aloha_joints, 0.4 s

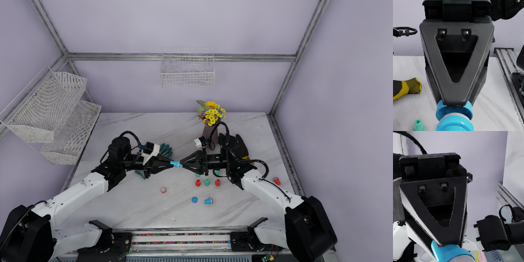R joints 28 72 41 16 -61 77, 217 -16 256, 0 99 -13, 0 -13 -99, 24. L joints -24 70 40 13 64 15, 216 38 257, 1 -99 -12, -100 -1 -1, 17. Camera -128 -52 866, 64 -1 -77, -1 -100 1
[-0.425, 1.218, 0.695, 0.222, 1.120, 0.266, 0.17, 0.497, 1.252, 0.718, 0.274, -1.063, 1.342, 0.25]

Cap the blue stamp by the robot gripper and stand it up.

[-0.427, 1.218, 0.695, 0.222, 1.115, 0.263, 0.00, 0.506, 1.262, 0.715, 0.289, -1.056, 1.348, 0.00]
